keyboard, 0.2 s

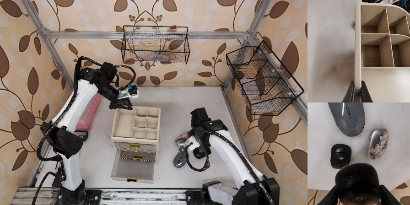R 213 750 362, 6 96 28, -55 -20 81, 64. L -118 605 464, 63 77 -6, -9 0 -100, 9. Camera 883, -1 78 63, 100 1 0

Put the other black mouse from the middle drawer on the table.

R> d17 f8 w20 e4 x6 L> x6
